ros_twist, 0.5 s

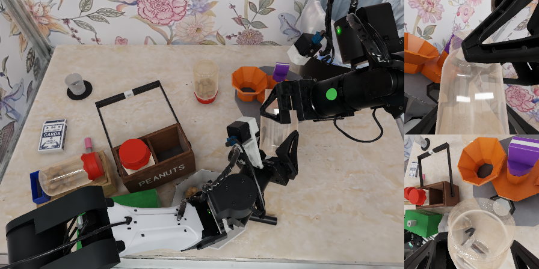R 324 -141 262, 33 49 -80, 32 -86 -39, 94. L 295 -133 214, 86 -51 7, -46 -71 54, 71. Camera 3 -1 710, 51 3 -86, 3 -100 -2

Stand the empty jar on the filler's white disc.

right_twist: {linear: {x: 0.004, y: 0.007, z: -0.012}, angular: {x: 0.00, y: 0.00, z: 0.00}}
right_gripper: {position: 0.095}
left_twist: {linear: {x: 0.000, y: 0.000, z: 0.000}, angular: {x: 0.00, y: 0.00, z: 0.00}}
left_gripper: {position: 0.029}
